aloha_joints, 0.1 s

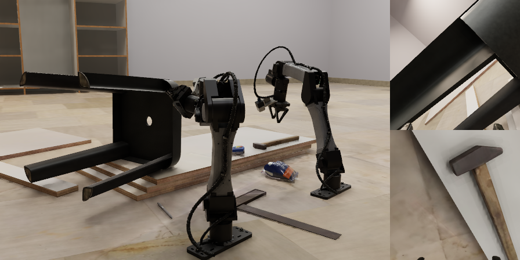R joints -24 114 125 -88 1 -87, 376 -476 221, 19 -9 -98, 87 -44 21, 51. L joints -38 78 52 37 -41 56, 392 146 359, 99 6 15, 15 -66 -74, 61. Camera -674 1051 503, 71 -68 -18, -69 -72 0
[-0.664, 1.362, 0.913, 0.652, -0.710, 0.981, 0.65, -0.411, 1.996, 2.180, -1.538, 0.012, -1.512, 0.55]

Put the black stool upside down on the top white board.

[-0.710, 1.402, 0.938, 0.608, -0.748, 0.372, 0.67, -0.411, 1.996, 2.180, -1.538, 0.012, -1.512, 0.55]
